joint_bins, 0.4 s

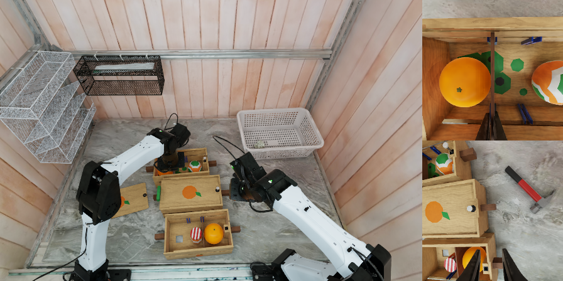R joints 35 66 61 -59 5 37, 230 -162 180, 41 19 -89, -2 -98 -22, 26. L joints -33 121 105 -65 -8 -37, 386 83 87, 19 4 -98, 8 -100 -3, 2. Camera -119 -62 882, 63 -1 -77, -2 -100 0

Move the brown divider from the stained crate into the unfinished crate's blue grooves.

129 128 128 128 129 129 72 128 132 166 88 130 131 0
